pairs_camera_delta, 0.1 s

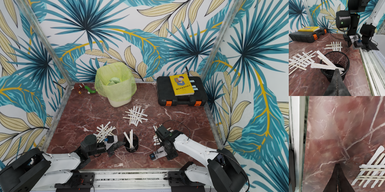R 137 354 818, -1 63 78, -38 -72 58, 0. L -120 272 765, 94 -7 34, 27 78 -57, 0. Camera 877, 1 -62 -79

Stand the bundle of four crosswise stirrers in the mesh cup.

R: position x=+0 y=-4 z=+12 rotation rx=+0.6 ry=+1.1 rz=+0.3 | L: position x=-4 y=+10 z=+9 rotation rx=-2.0 ry=-2.0 rz=+0.9
